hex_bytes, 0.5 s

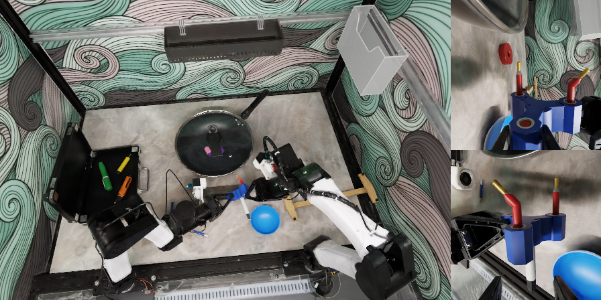R 71 812 320, -60 80 6, 79 56 26, 45. L -9 868 333, 82 17 55, 22 -97 -3, 26. Camera 968, -2 86 52, 100 3 0

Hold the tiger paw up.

8097FD80280C7FC7FE833800800800800800800FFF
